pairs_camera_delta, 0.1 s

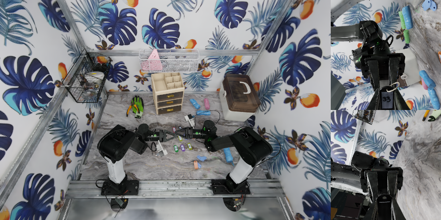R 68 134 813, -100 -4 9, 7 29 95, 21. L 53 154 808, 100 0 2, -2 30 95, 21. Camera 892, 0 -62 -79

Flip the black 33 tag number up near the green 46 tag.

R: position x=+0 y=+0 z=+0 grip=-7 | L: position x=-1 y=+2 z=+0 rotation rx=+0.5 ry=+0.3 rz=+0.3 grip=-7
